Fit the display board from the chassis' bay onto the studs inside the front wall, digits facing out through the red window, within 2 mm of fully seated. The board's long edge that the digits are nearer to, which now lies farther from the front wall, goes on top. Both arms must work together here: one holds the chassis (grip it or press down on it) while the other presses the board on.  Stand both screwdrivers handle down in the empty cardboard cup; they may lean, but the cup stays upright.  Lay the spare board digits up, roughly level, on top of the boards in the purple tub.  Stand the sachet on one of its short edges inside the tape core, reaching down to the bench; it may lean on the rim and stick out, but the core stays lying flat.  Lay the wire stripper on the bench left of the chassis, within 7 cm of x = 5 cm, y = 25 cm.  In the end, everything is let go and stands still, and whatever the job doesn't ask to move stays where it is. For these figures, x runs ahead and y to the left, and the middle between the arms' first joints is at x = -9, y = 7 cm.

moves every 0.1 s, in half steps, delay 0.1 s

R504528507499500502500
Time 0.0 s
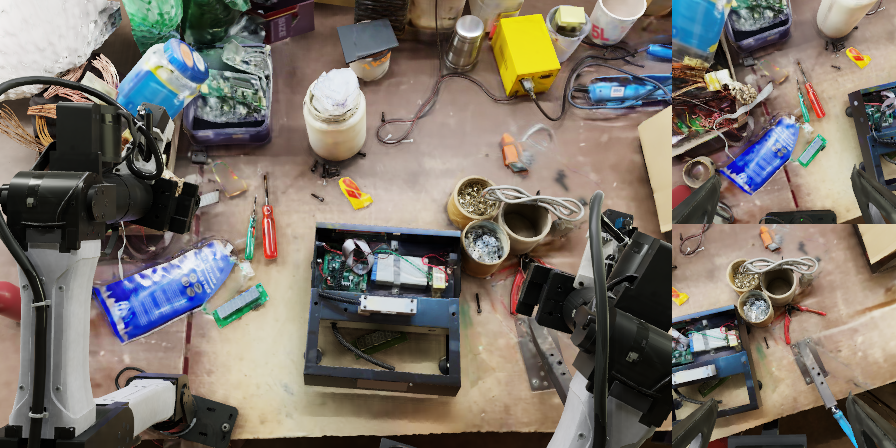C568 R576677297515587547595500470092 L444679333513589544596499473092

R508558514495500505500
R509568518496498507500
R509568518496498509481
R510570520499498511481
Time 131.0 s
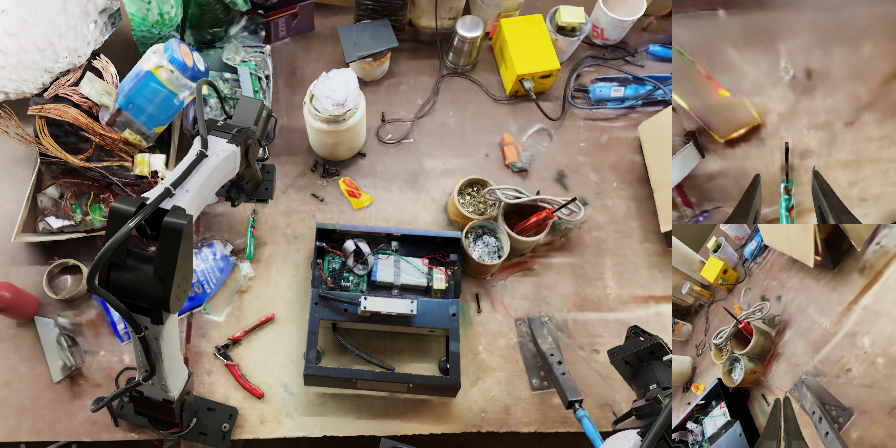C568 R606697288521563574565548441000 L464747361501600510600500495033

L500544492490500503500
L500546492490500503500
L497542490490500503500
L497544490490502503500
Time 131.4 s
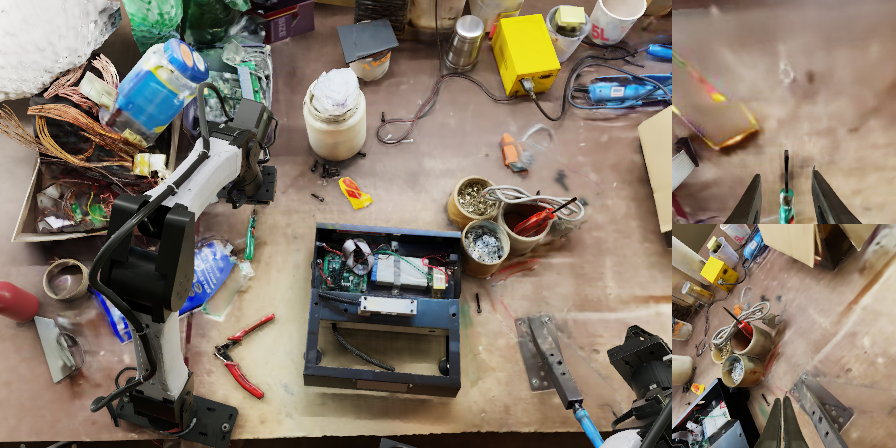C568 R606697288521563574565548441000 L464750361501600509600500495033

L497544490490502503500
L497548490491502505500
L497548490491500505500
L497542490491500505494
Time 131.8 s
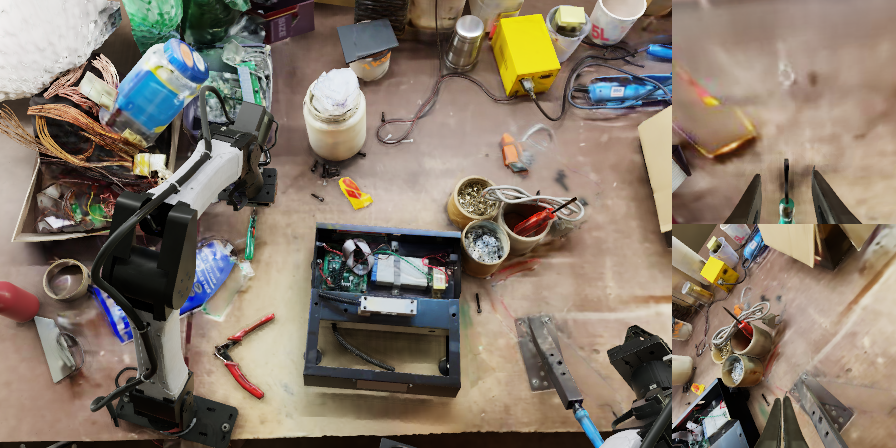C568 R606697288521563574565548441000 L464752361501600509600500495033

L497536488490502503494
L497530490490502503488
L497530490493502504488
L498528492493500504488
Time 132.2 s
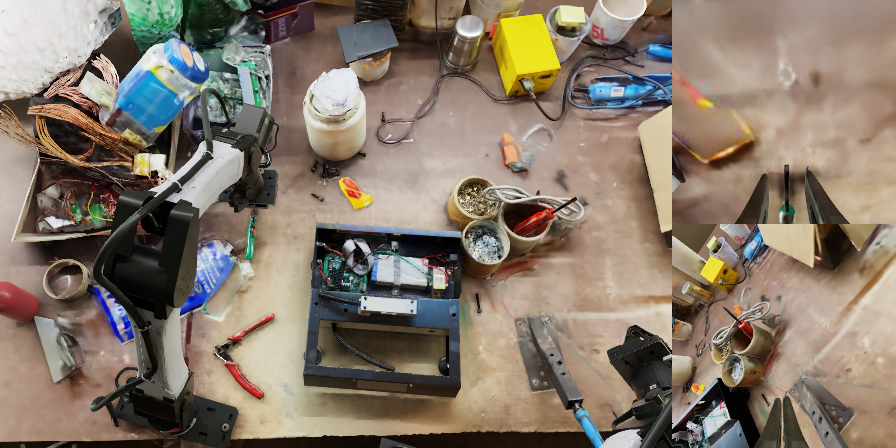C568 R606697288521563574565548441000 L464753361501600509600500495019

L497530490493500504490
L497528490490502503492
L497528490491502505494
L494528491491500505495
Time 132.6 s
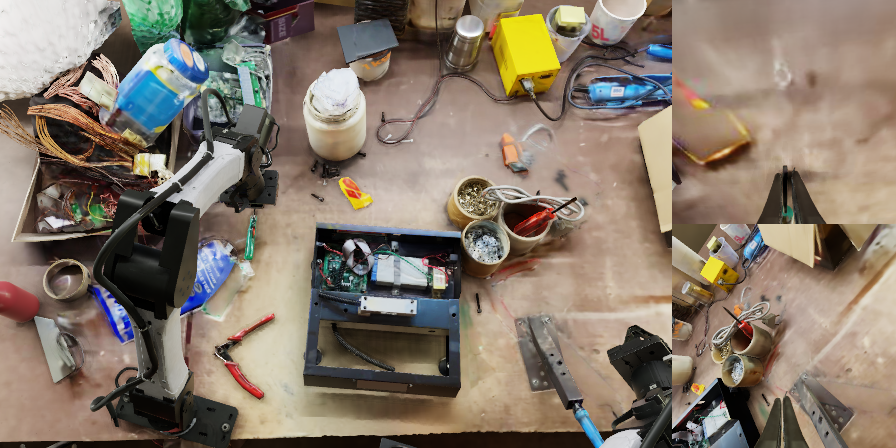C568 R606697288521563574565548441000 L464753361501600509600499495003

L494528491491500505500
L494528491491500505500
L494528491491500505500
L494528491491500505500
L500500500500500500504
hold
L500500500
L498498499
L498496499
L498494499
L499494498
L501472502
L500452506
L514422513510506497500
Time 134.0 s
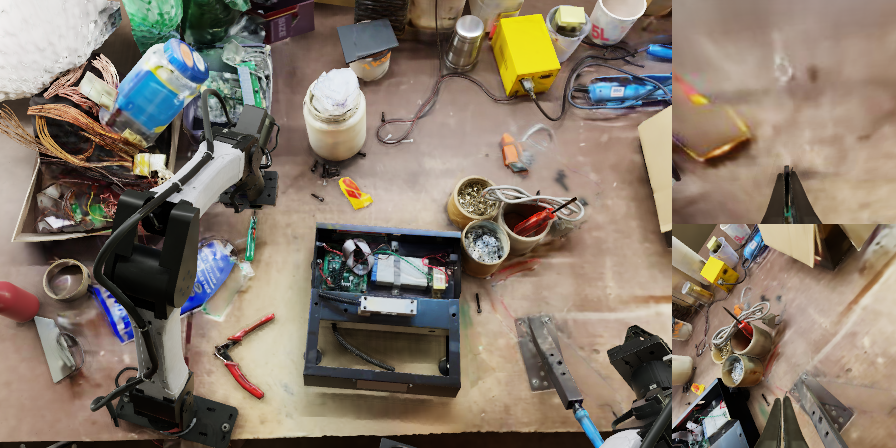C568 R606697288521563574565548441000 L464752358500600503600500495002

L531396531523510494500
L554370525534520489500
L576350521544528486500
L591346515548532485500
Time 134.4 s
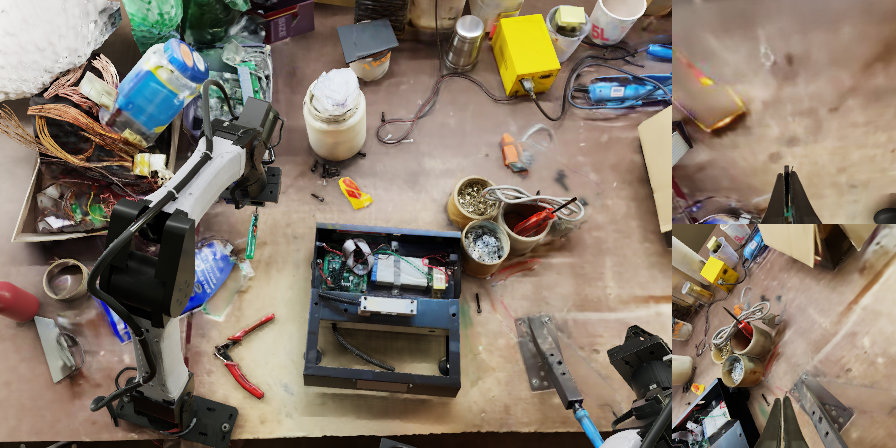C568 R606697288521563574565548441000 L470740359503599512599498488002

L598352511548534485500
L604366509547534483500
L607372507547532483500
L599388505541528485500
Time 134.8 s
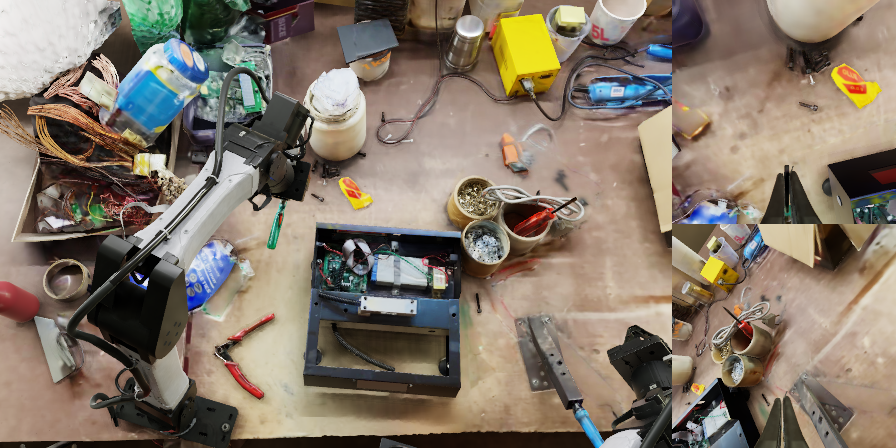C568 R606697288521563574565548441000 L487724358515594530595494469002

L588400503538524486500
L578408506536520486500
L552424509530514490500
L556424508530514490500
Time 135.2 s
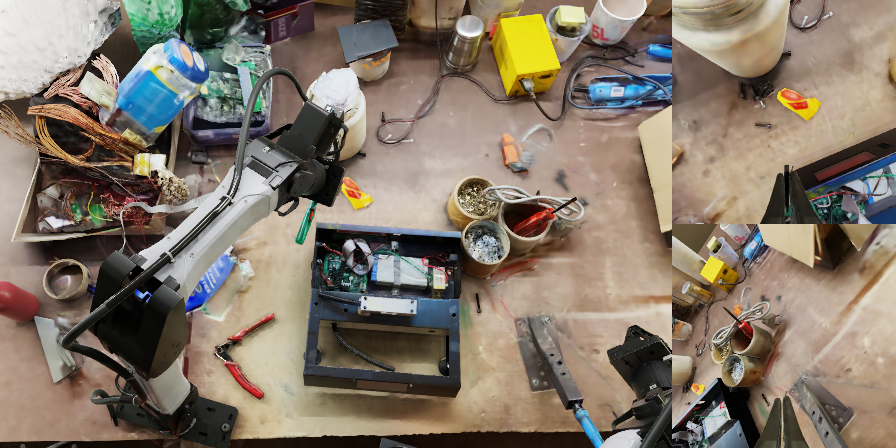C568 R606697288521563574565548441000 L501717356526588540590493457002

L566422505532514487500
L579420502536518486500
L558426501528514488500
L556432502528512488500
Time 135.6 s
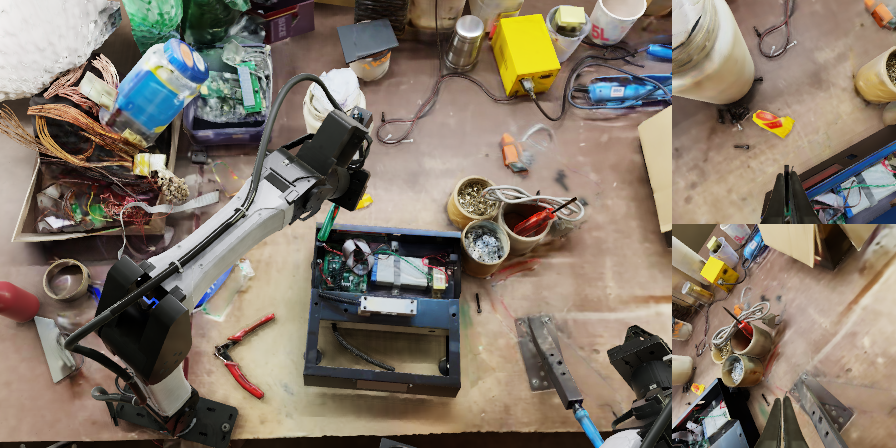C568 R606697288521563574565548441000 L512713355533583546585494448002

L567432503529514486500
L581432501533516485500
L559444497524514489500
L560454499524512489500
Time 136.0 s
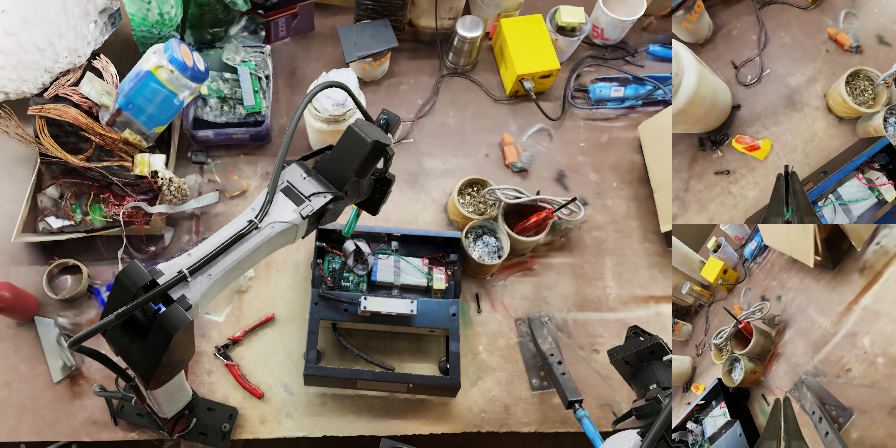C568 R606697288521563574565548441000 L523708353542575551581494441002

L568458500526514489500
L581466499528516488500
L559484495519512495500
L559490497517512495500
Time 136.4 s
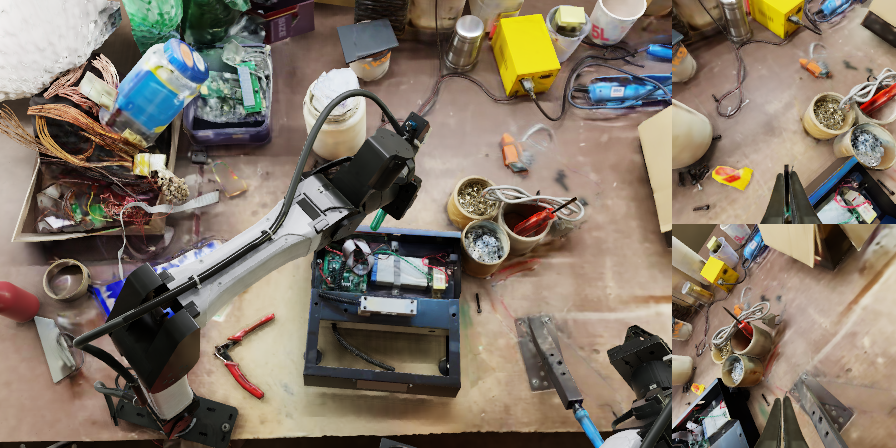C568 R606697288521563574565548441000 L535704352552565555576495435002

L566486499521512492500
L580486497524514489500
L561490494517512495500
L561490494517512495500
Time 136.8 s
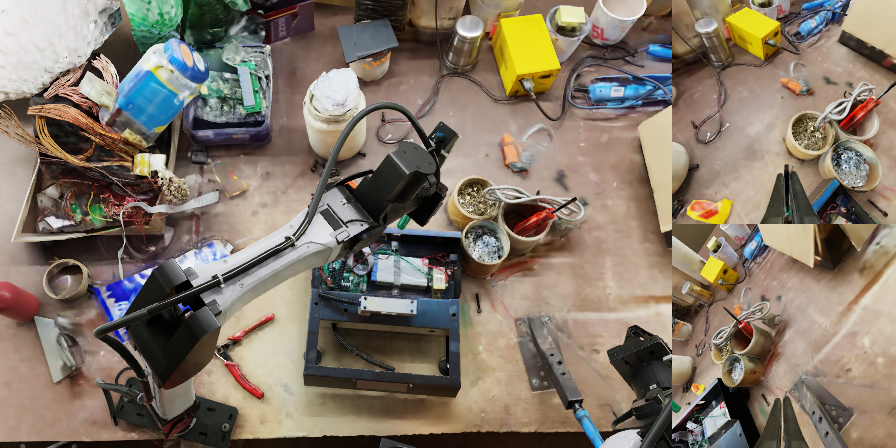C568 R606697288521563574565548441000 L546704350559558556570496429002

L570480498522512490500
L584472498525514485500
L565474495520512490500
L567468496520512489500
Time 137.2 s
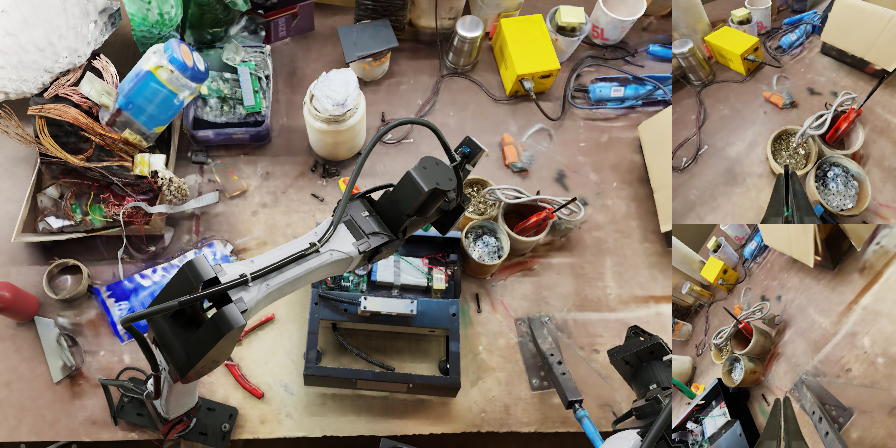C568 R606697288521563574565548441000 L557706349567550556565499424002

L577458500523512486500
L593456498526514481500
L569468494520512489500
L566470493518512489500
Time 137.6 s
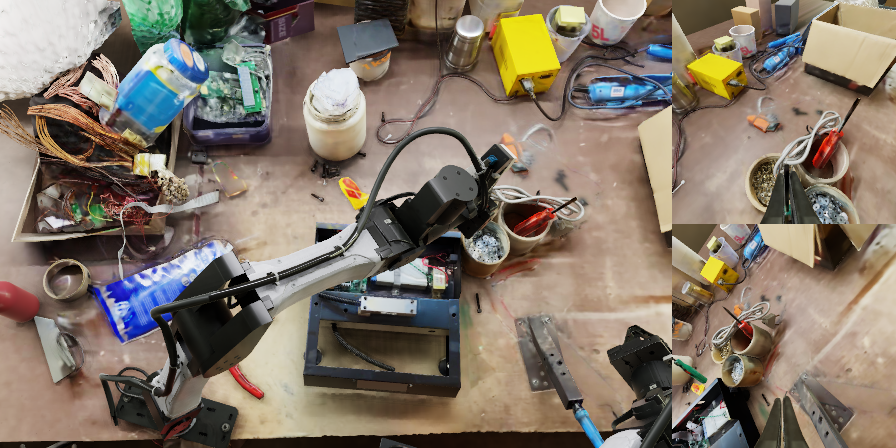C568 R606697288521563574565548441000 L568705347573541555560501420002

L575458494521514484500
L592450494525516479500
L570462490519512485500
L567466486517514487500
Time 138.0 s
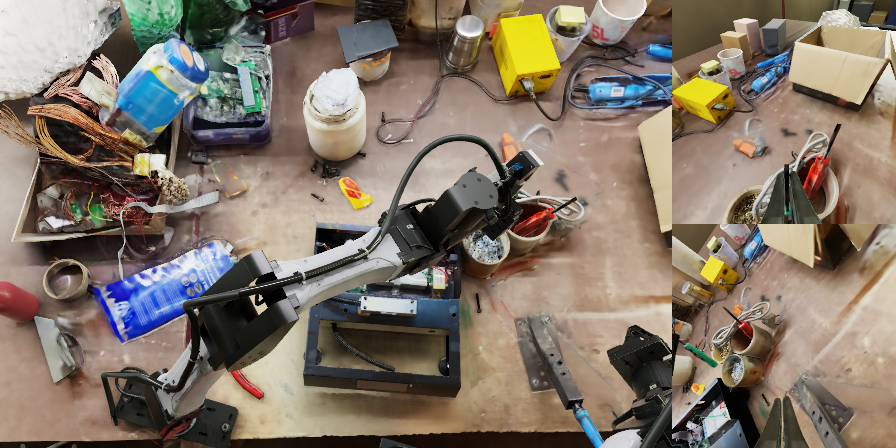C568 R606697288521563574565548441000 L580703347579530553555503417002

L568458490517514485500
L571448494520514482500
L563454489517512485500
L551460489515512488500
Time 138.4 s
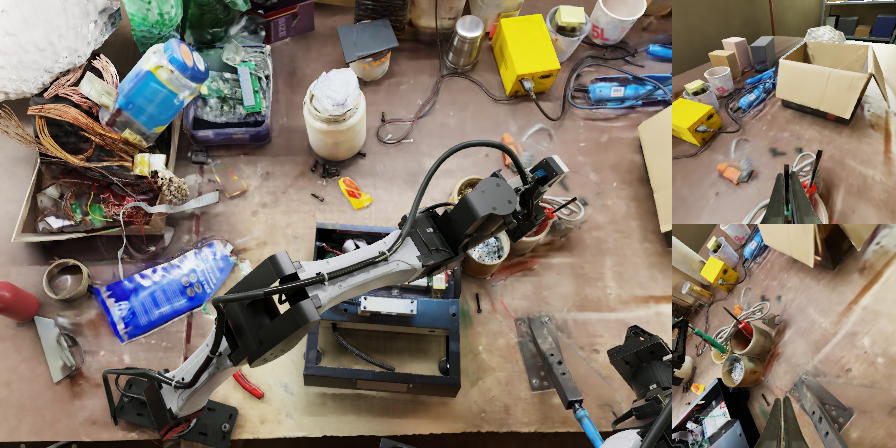C568 R606697288521563574565548441000 L589701346583522551551505414002

L539472490513510488500
L528480495512508491500
L524490496509506494500
L521490494509504494500
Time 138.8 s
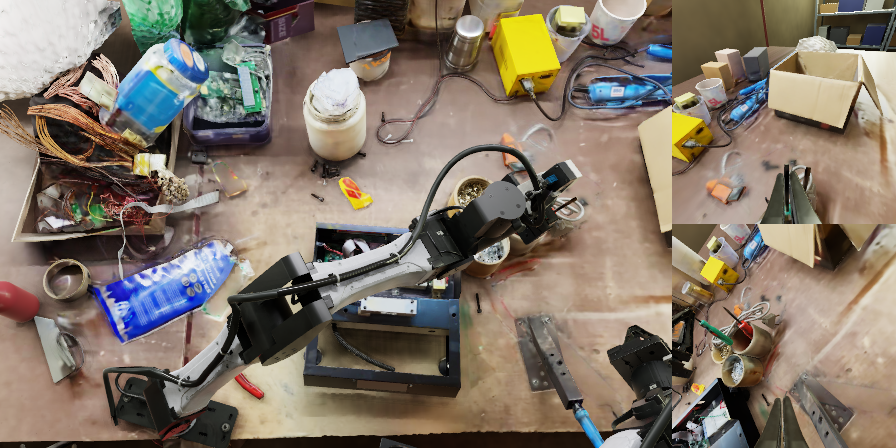C568 R606697288521563574565548441000 L592702345585519549549506413002

L521486494508504492500
L521484494508504492500
L519488495509504494500
L518486497509504494500
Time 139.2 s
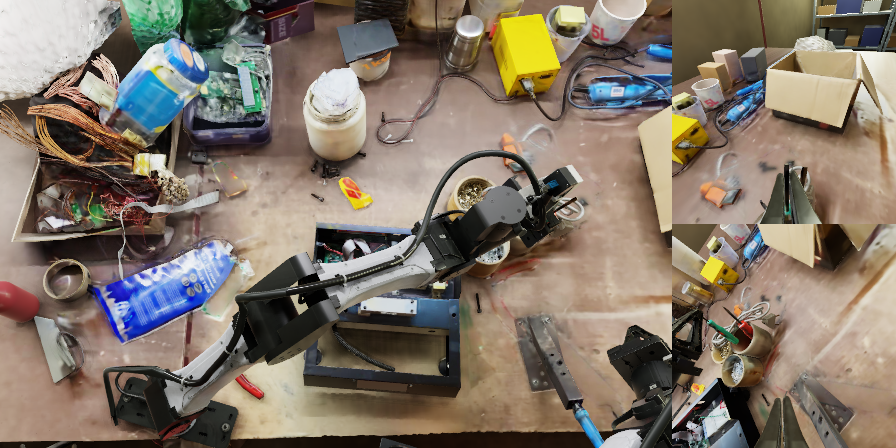C568 R606697288521563574565548441000 L594705345585518549549506413002

L514480498507504494500
L512474497507504494500
L512470497507504494500
L512470497507504494500
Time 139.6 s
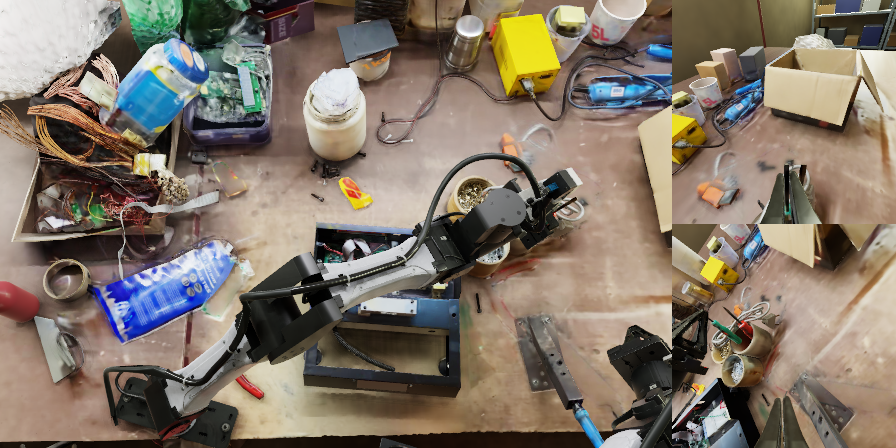C568 R606697288521563574565548441000 L594706345586518548548506412002

L512470497507504494500
L512470497507502494500
L512470499507502494500
L510470499507502494500
L510470499507502494500
L510472497507502494500
L510472497507502494500
L510472499507502494500
L510472499507502494500
L510472497507502494500
L510472499507502494500
L510472499507502494500
L510472499507502494500
L510472499507502494500
L510472497507502494500
L508476498507502494500
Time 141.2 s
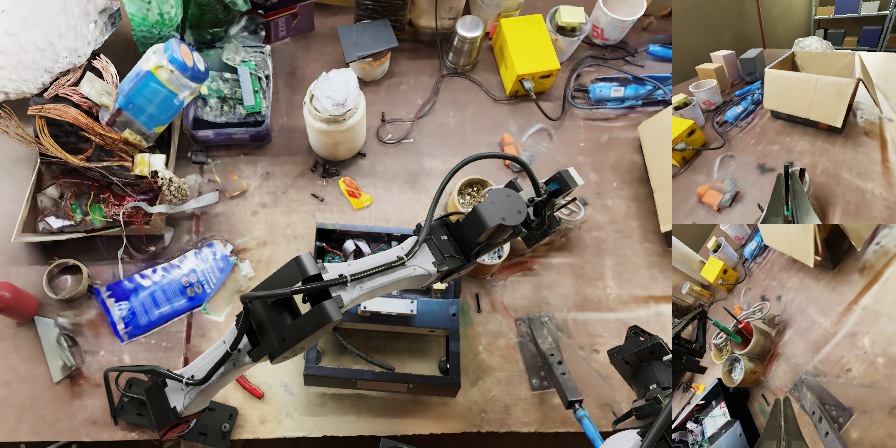C568 R606697288521563574565548441000 L595704345586516548548506413002

L506486498
L506492498
L505492497
L504492499
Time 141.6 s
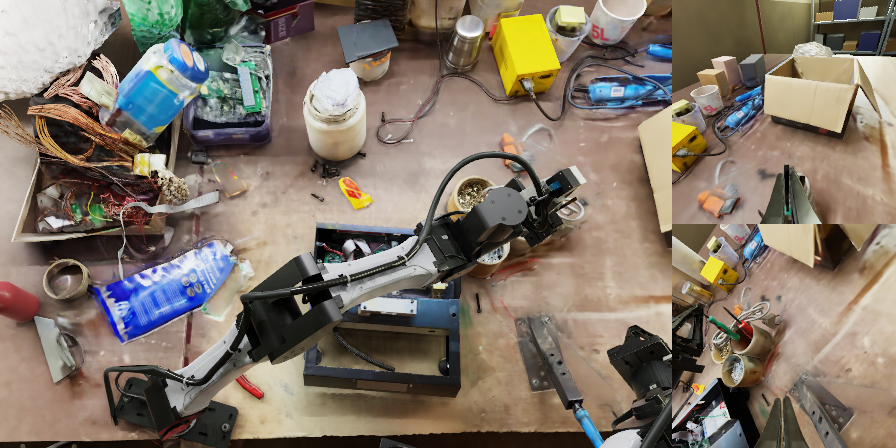C568 R606697288521563574565548441000 L595703345586514548548507412002

L503492497
L504492499
L501506498
L499520498
L493548498
L486582495500502506500
L482606496497502511500
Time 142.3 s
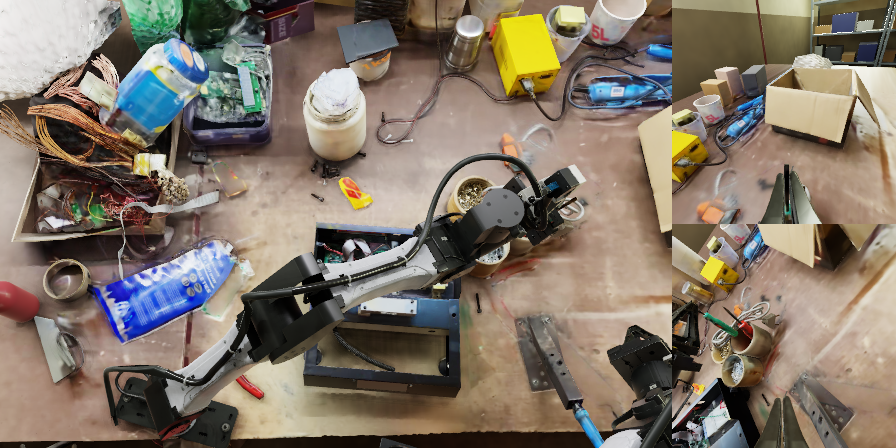C568 R606697288521563574565548441000 L595704344587508548548507412002

L482604496497502511500
L485586498496502509500
L485570498496502509500
L487558497498500507500
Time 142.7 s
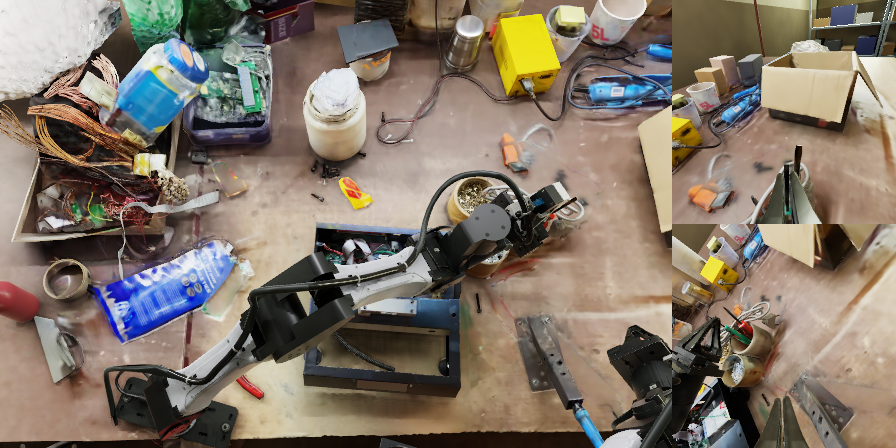C568 R606697288521563574565548441000 L593714343587510547547507412002

L485554500498500507500
L486554502498500507500
L486554502498500509500
L486552502498500507500
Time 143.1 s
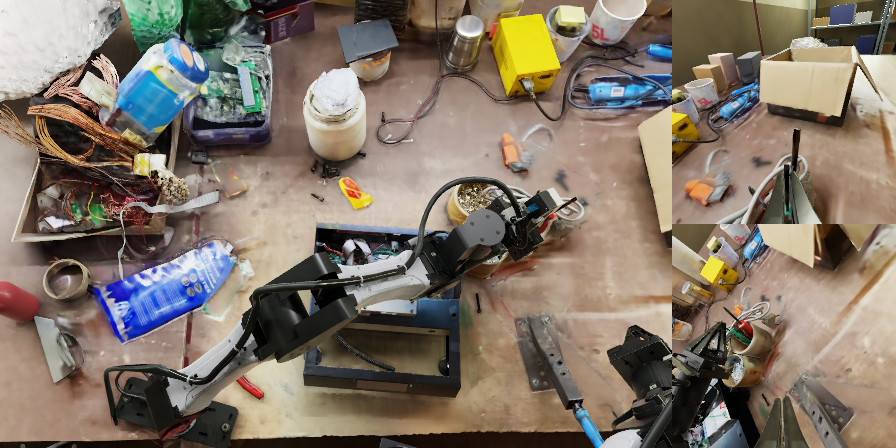C568 R606697288521563574565548441000 L593717343588510547547507412002

L486550502498500507500
L486550502498500507500
L486548504498500507500
L488542503498500507500
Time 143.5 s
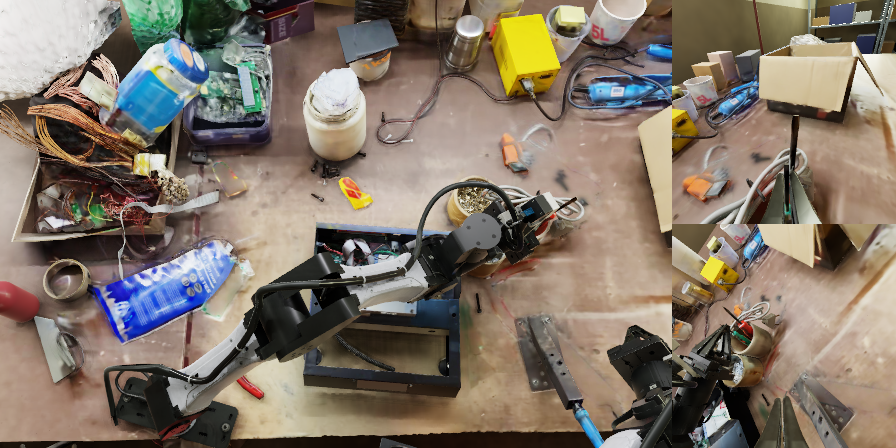C568 R606697288521563574565548441000 L592720343588510547547507412002

L489536505498500507500
L489532505498500507500
L489530505498500507500
L489530505498500507500
L489530505498498507500
L487530506498498507500
L487530506498498507500
L487530506498498507500
L487530506498498507500
L487530506498498507500
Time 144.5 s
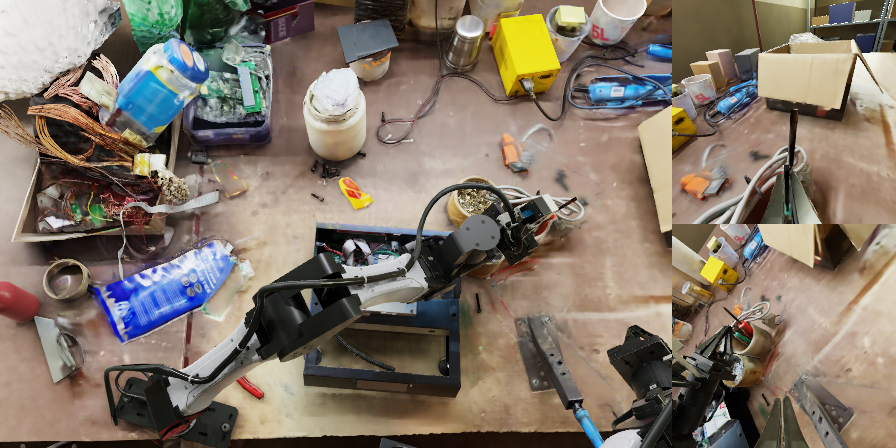C568 R606697288521563574565548441000 L592722342588511547546507412002

L491522505498498507500
L494512508
L496508507
L495506505
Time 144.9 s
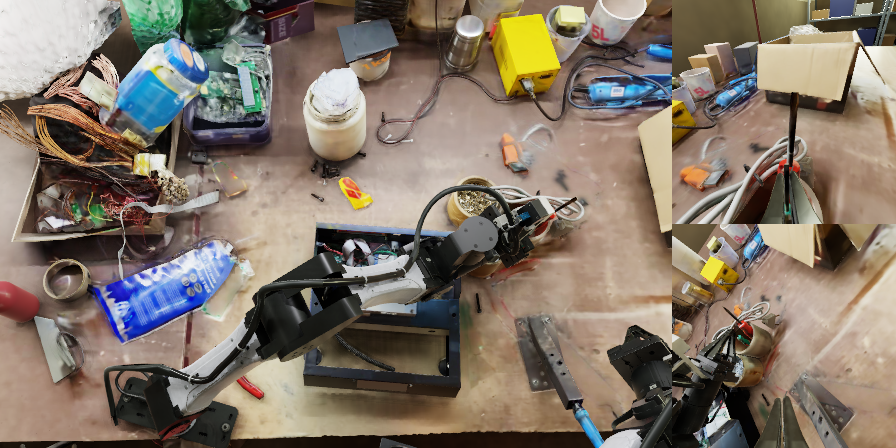C568 R606697288521563574565548441000 L591723343587513547546508412002

L497504505
L497506505
L497506505
L497504505
L497504505
L497504505
L497504505
L497504505
L497502505
L497502503
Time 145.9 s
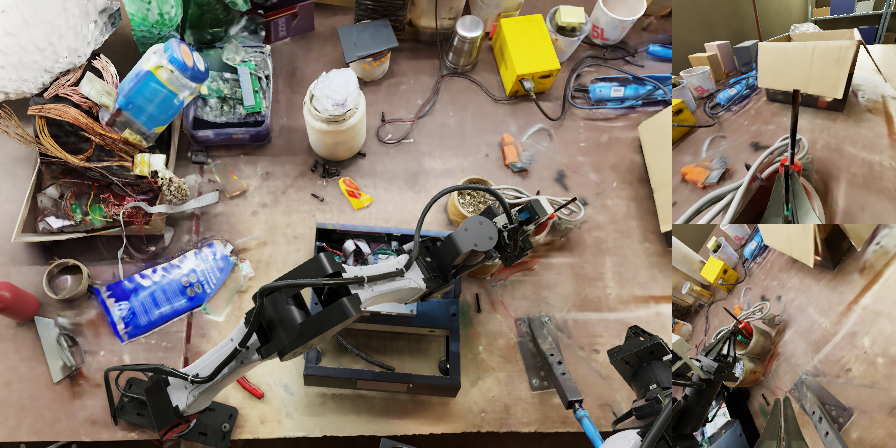C568 R606697288521563574565548441000 L591724343587513547547508412002

hold
hold
hold
L499500498500500500514
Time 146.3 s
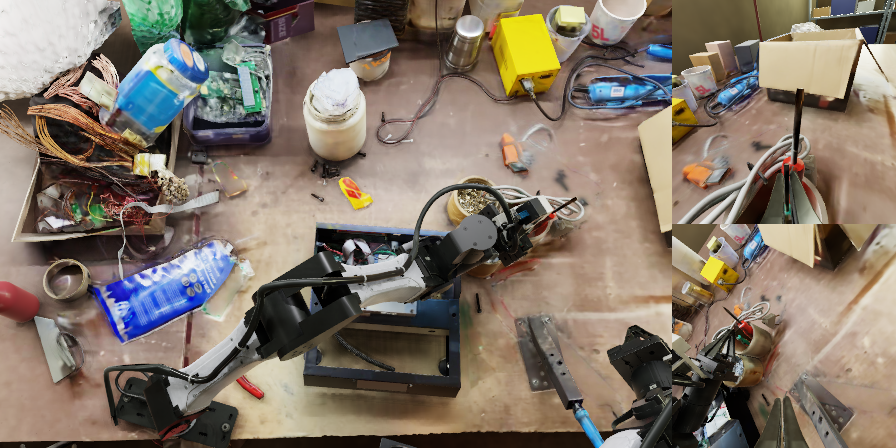C568 R606697288521563574565548441000 L591724343587514547547508412004

L499500498500500500506
hold
hold
hold
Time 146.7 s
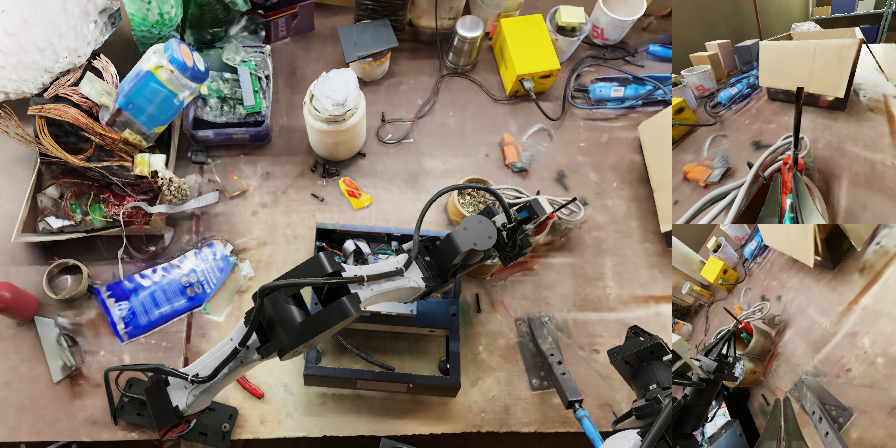C568 R606697288521563574565548441000 L591724343587514547547508412006

hold
hold
L502496499499502498512
L502498499501502498512
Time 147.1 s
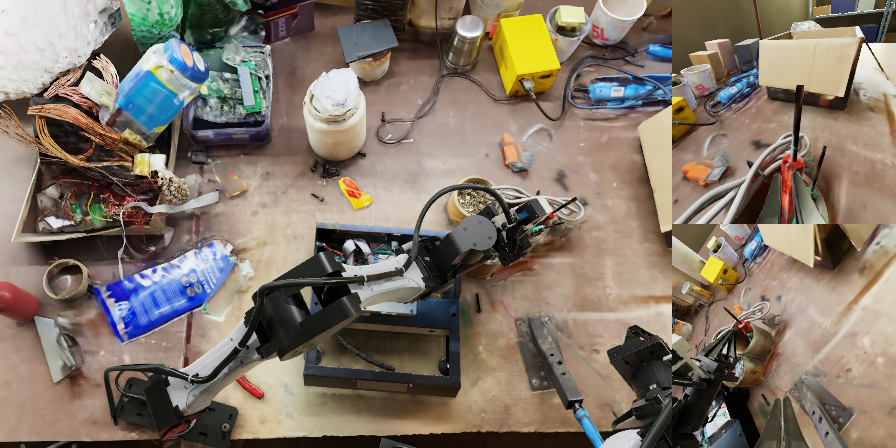C568 R606697288521563574565548441000 L591724343587514547547508412011

L502496499501500498506
hold
hold
hold
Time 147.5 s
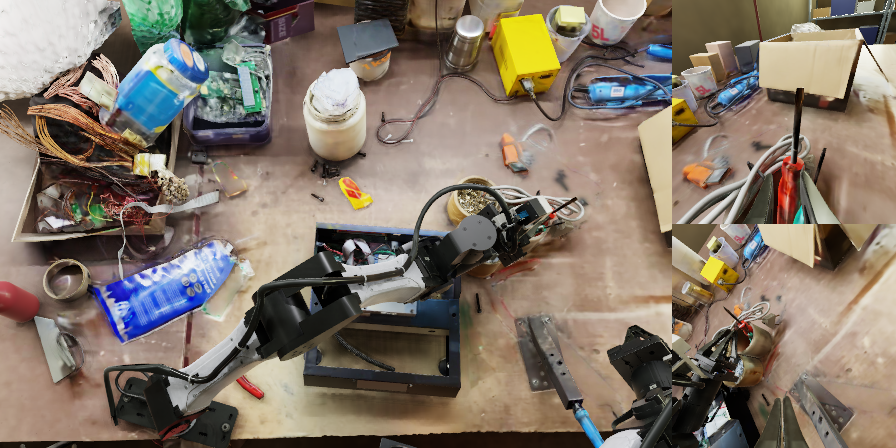C568 R606697288521563574565548441000 L591724343587513547547508412017

hold
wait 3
L485488492
L471474485
L461456477
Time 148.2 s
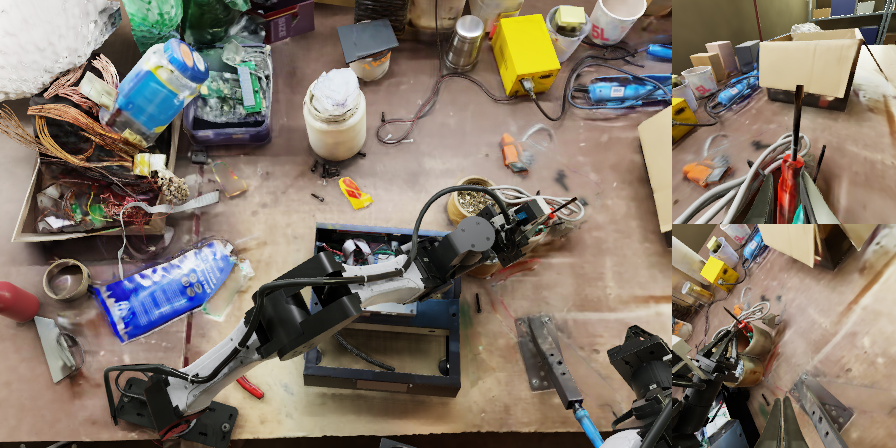C568 R606697288521563574565548441000 L589729342587517547546508412017

L458406476502500493500
L450388476502502493500
L442388476501502496500
R477508516496494499500 L429406482494502502500
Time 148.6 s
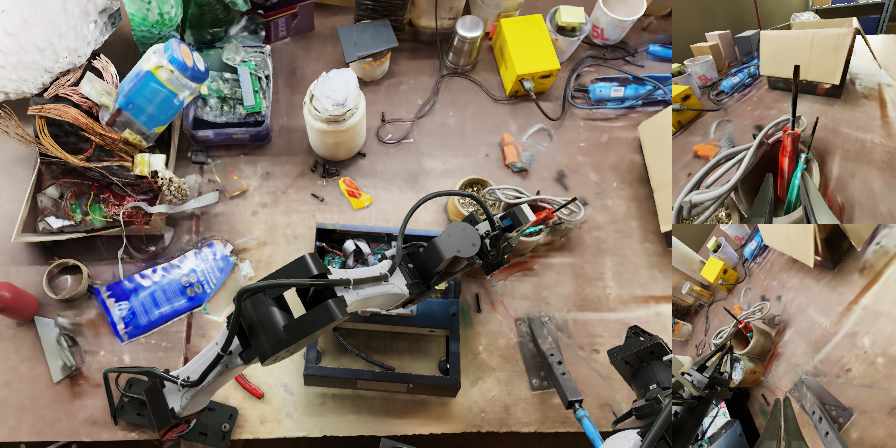C568 R606697288521563574565548441000 L580722338586519547546508412017

R454518535492486500500 L418426489489502505500
R436526546488482501500 L412436495485504506500
R451524532490488501500 L435442497488504501500
R452526529487490499514 L438440492485504498506
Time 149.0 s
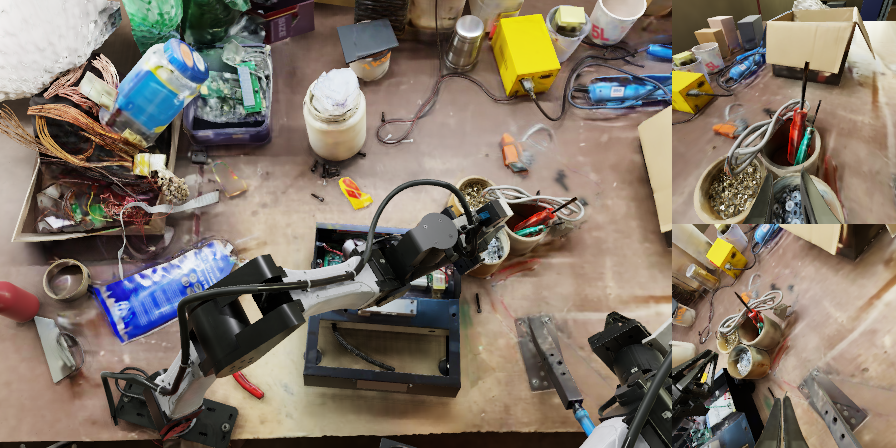C568 R598699295513566574571546446000 L567717338584530545546506411017

R447528533485488500509 L432446485482504501506
R435530542485484500506 L417448485476504502500
R456524528487490499500 L437440490482502496500
R456528528487492497510 L439438489482502494500
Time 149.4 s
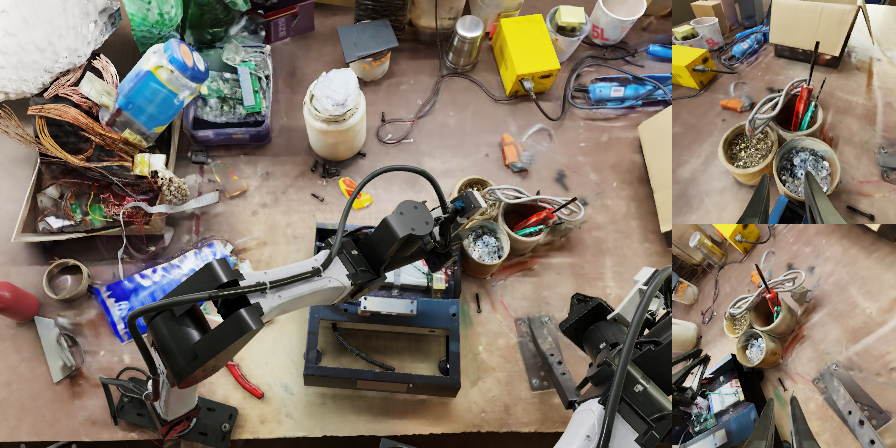C568 R588702302505571570577542452012 L554714337582540541546498411023

R451530534485490498510 L431450483477504498500
R439536543483484498505 L417456483473504499500
R459532532485490498500 L439450487481502493500
R461530533484492496511 L440448485479502491508
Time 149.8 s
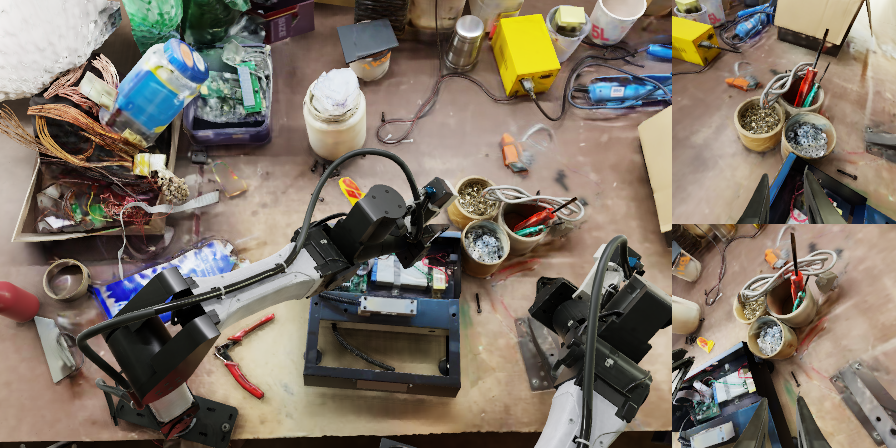C568 R578706308499575566582539458019 L543712336580547537547490412023

R456524539486490493511 L432458479474502495508
R444524548486486493505 L416458481470502496500
R465512538492490494500 L440452485479502491500
R468504544494490491511 L443452482478502487505
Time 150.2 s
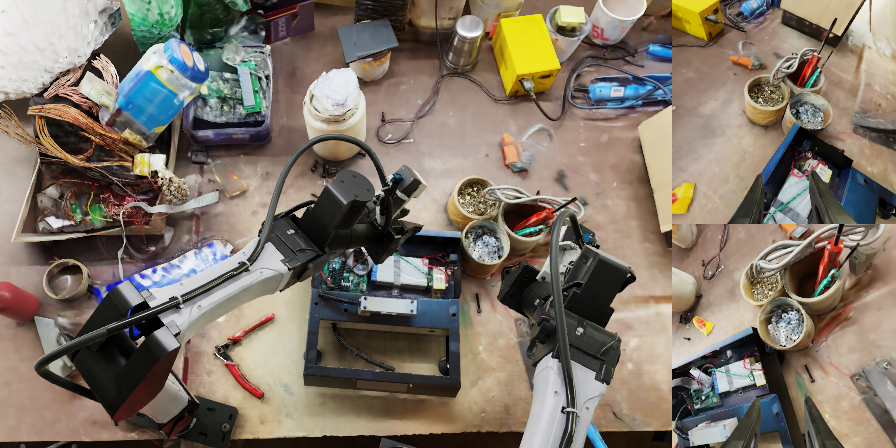C568 R568712313492581558586535463029 L531709335578554531548479415030

R462500552495488489511 L436462476472502489505
R448504561493484488506 L419464476468500490500
R463502547495490489500 L443460480478500489500
R465502547495490489511 L446458477477502485500
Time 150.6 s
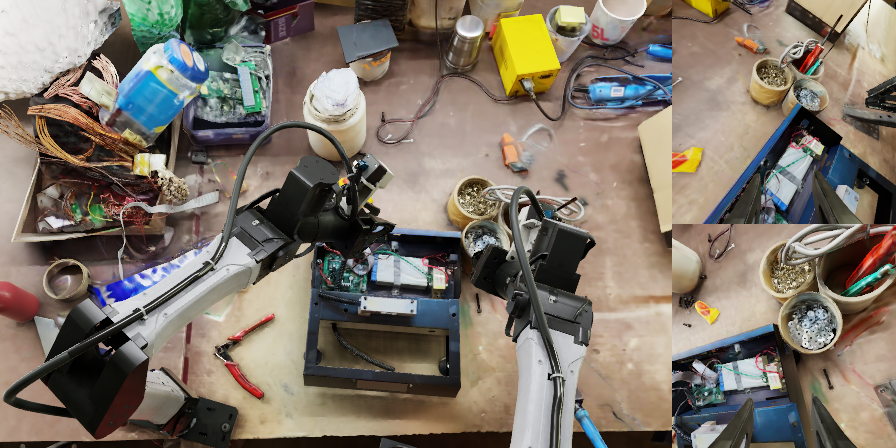C568 R559714320489584553591530471039 L520707334578557525550466420034

R460504550494488487511 L439464475474502486500
R446508560494482487505 L425464476469500485500
R462506545495488489500 L449460479479500485500
R462506545495488489511 L452460476479502483500
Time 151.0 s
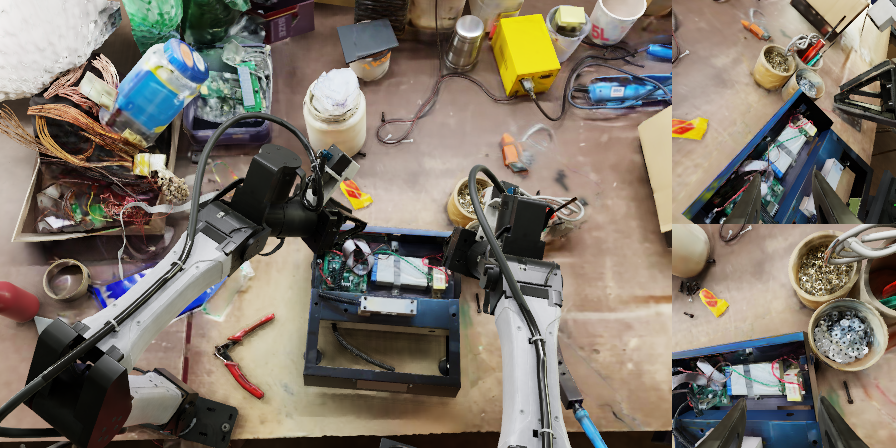C568 R551717327487587547595525480049 L509705334579558520551454428034

R458508551496484486511 L443466474475500484500
R443516557494480485506 L430464477473498482500
R459514540494486487500 L453462477483502482500
R459514542494484487500 L456458476484502479500
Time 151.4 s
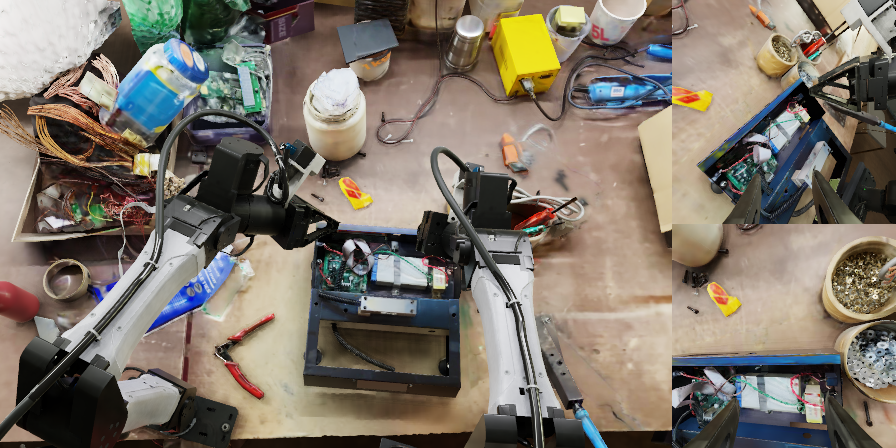C568 R542721334486589543597521488060 L498704332581557515552441439034

R457514547494482485500 L450458476482502478500
R443520557495476483500 L436456478480500478500
R457518540496480485500 L458454482490502480500
R459520540496480485500 L487448491506506482500
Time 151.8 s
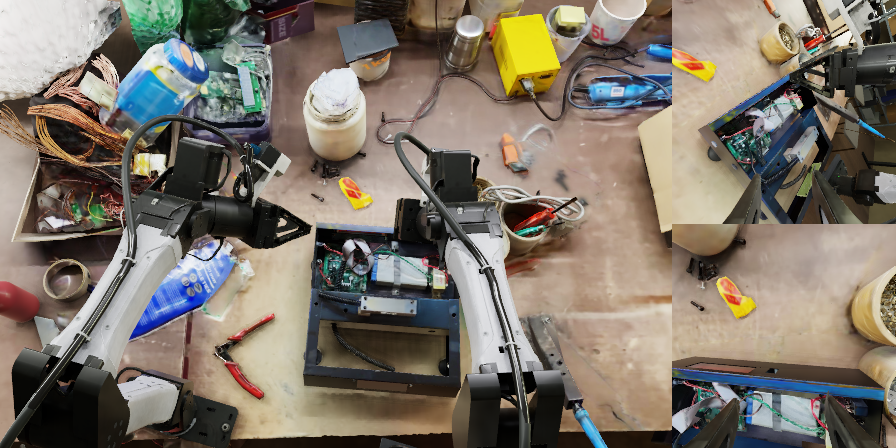C568 R534725340486592537599516498060 L488704330583555509552429452034

R457520547498480484500 L505450495512508484500
R442528555497474482500 L505454495511506489500
R456524539496480485500 L503458495510504491500
R458526538498480484500 L501458498510504491500
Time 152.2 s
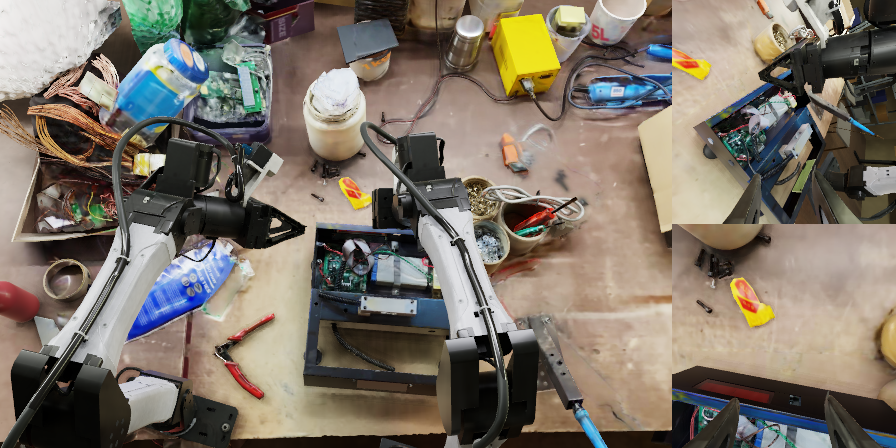C568 R526730347487594533599510509060 L488703329585552507548428451034

R460524544500480484500 L501460498510502491500
R456528545499478482500 L501460498511502493500
R460532536497478482500 L503460497509502494500
R476520525498484486500 L501460498509502494500
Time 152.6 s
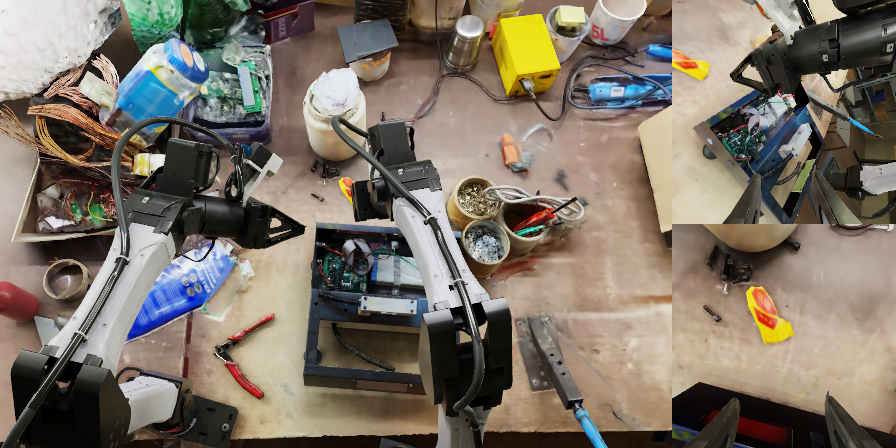C568 R519734353489595530598505519060 L488703329585551507548428450034

R485518523501490489500 L501460498509502494500
R493518520502494493500 L503460497511502493500
R493522520502496493500 L502460499511502493500
R491522521503496495500 L504460499511502493500
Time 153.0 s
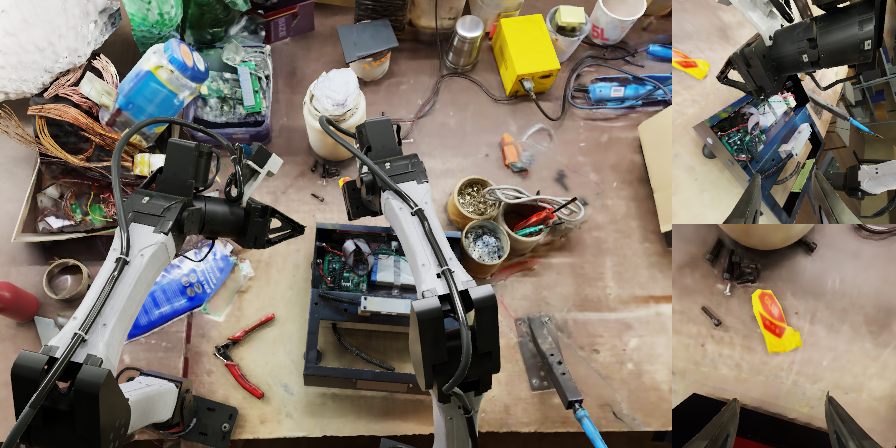C568 R518738354491596528597503522060 L488703329585551507548427451034

R489518522505496495500 L502460499511502493500
R489514522505496495500 L502460499511502493500
R489514522505496495500 L504460499511502493500
R489516522505498495500 L502460499511502493500
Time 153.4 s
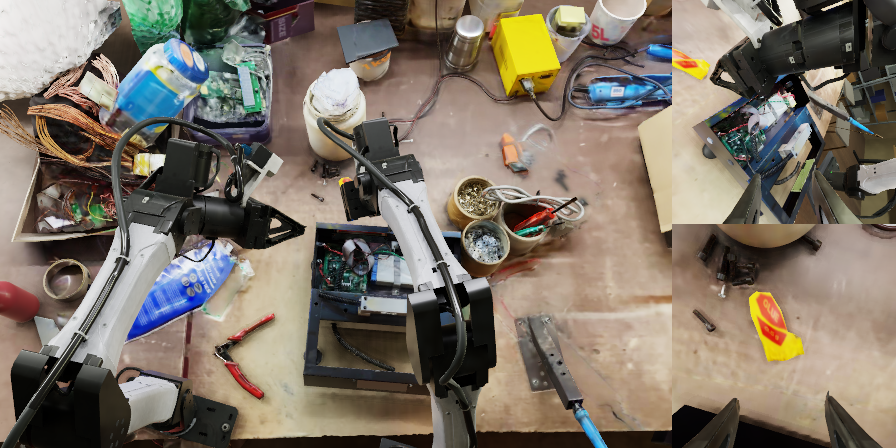C568 R517741356491596528597502523060 L488703329585551507548427451034

R493512519503498495500 L501460498511502493500
R493506514 L504460499511502493500
R493502514505498497500 L504460499511502493500
R495500512505498497500 L502460499511502493500
